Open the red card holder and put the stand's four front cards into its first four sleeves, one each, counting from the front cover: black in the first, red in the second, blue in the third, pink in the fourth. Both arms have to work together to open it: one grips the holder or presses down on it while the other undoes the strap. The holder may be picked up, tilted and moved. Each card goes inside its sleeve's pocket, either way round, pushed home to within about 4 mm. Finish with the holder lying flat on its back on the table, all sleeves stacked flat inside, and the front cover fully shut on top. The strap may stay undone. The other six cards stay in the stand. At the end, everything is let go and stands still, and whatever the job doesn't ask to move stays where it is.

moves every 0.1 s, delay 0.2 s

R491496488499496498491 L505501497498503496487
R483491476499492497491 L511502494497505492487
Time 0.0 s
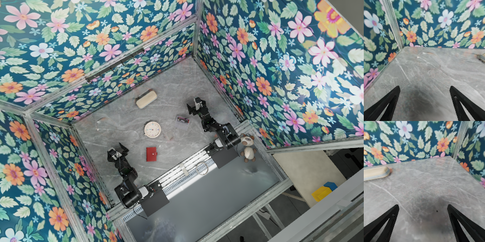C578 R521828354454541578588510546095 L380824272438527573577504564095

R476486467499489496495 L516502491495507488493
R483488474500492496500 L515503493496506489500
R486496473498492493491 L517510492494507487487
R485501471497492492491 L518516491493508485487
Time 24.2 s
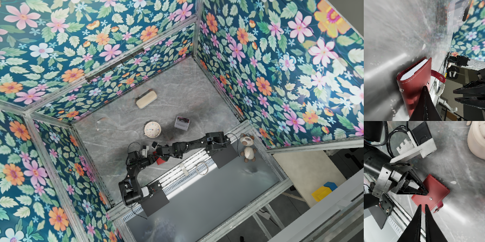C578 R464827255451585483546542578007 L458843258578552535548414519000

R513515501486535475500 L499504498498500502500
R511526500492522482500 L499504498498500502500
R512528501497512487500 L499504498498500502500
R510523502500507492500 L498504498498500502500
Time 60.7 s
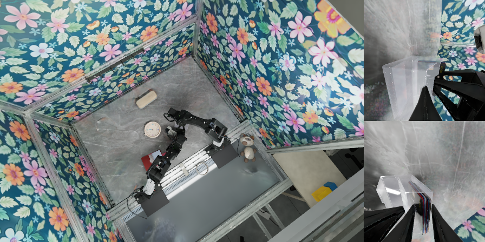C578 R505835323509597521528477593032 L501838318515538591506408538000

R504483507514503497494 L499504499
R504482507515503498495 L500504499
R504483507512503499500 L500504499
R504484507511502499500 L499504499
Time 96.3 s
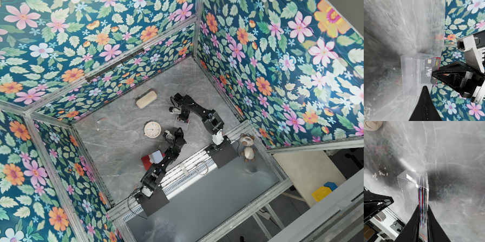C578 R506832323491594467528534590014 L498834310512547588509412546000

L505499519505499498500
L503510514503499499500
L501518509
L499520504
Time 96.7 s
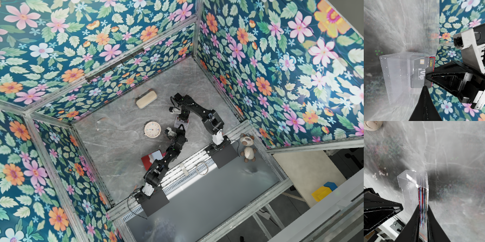C578 R506832323491594467528534590013 L501832316514540591507408539000

L498517503
R500500500500501500514 L498512503
R500500500500501500509 L498511503
R500500499500501500506 L498510503
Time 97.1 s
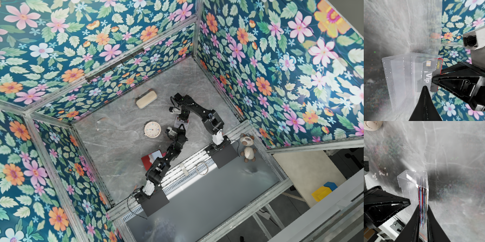C578 R506832323492594468528533590014 L501836317514540590507409540000

R500499496 L497510502
R501491497 L497509501
R501483500 L497509501
R502476502498500500500 L497509501
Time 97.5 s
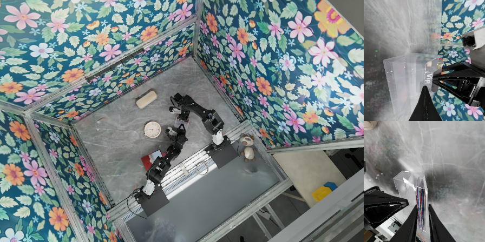C578 R506832324492595470528531591022 L501837317514539591507408539000

R501471504 L497509501
R501476503 L498509500
R503481499505499498504 L499506500
R503483497512499496500 L499504499
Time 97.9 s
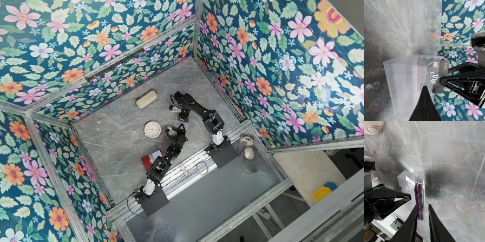C578 R506828325492595470529531590022 L501837318513539591506408538000

R502482497519499494508 L499504498
R499480498524499494506 L499505498
R499485501518501496500 L499505498
R500488505519502495505 L499505498
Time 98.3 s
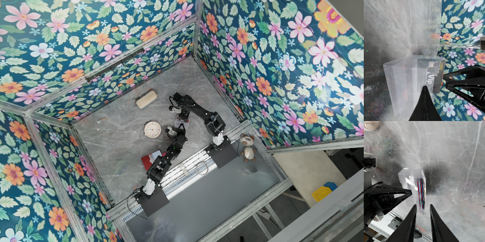C578 R507825324497598480528520594029 L501838318513538592506407538000

R501489506520503494505 L499504498
R501487505524503493508 L499504498
R498483504526502494505 L499504498
R499485506521502497500 L499504498
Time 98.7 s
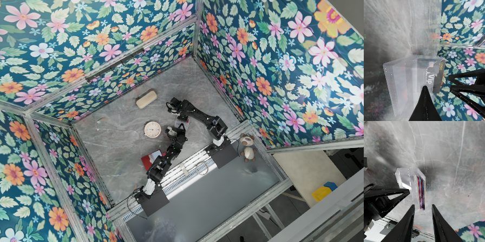C578 R506824324504600499528500596036 L501838318513538592506407537000

R501489508514503499500 L499504498
R501492508508503501500 L499504498
R500493505505502501500 L499504498
R499493503503501502500 L499504498
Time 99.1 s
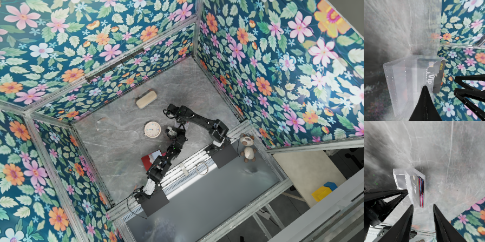C578 R506822323509598515527483595039 L501838318513538592506407537000

R499493502503501502500 L499504498
R499493502502501502500 L499504498
R499495501 L499504499
R500497501 L499504499
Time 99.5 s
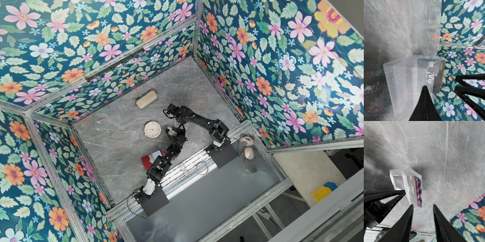C578 R506821324508598518529480594039 L501838318513538592505407537000

L499504499
L499504499
L499504499
L499504499
L499503499
R499506500497499501500 L499504499
R498513501494498502500 L499503499
R498519502492497503500 L499503499
R498526501489496503500 L500503499
